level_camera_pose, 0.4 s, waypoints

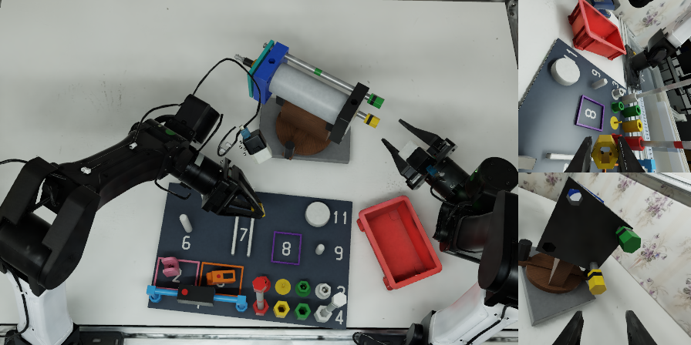R 249 869 389, -67 6 74, 61 -51 60, 37. L 3 898 262, 82 41 -41, 2 -73 -68, 21. Camera 990, 1 94 34, 100 -1 0
R562717347433506574561449560037 L501724315582541459502427432021

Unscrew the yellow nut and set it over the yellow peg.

R559716346433507574571475566040 L505728304574550455486445418000
